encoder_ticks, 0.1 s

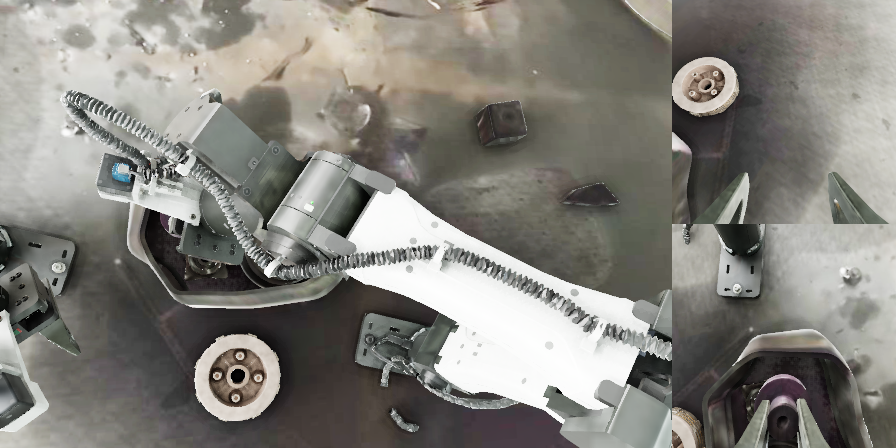R joints 71 86 62 -38 -13 -19, 86 66 128, -5 52 -85, 100 7 -2, 20. L joints -110 19 29 -58 15 15, -94 152 127, -46 -53 -71, -76 65 1, 57. Camera -1 -4 703, 20 -16 -97, 22 -95 21
2851,3022,2758,1619,1905,1827,20,800,2265,2381,1390,2219,2224,57

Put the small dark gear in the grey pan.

2854,3050,2729,1684,1916,1837,0,800,2265,2381,1390,2219,2224,57
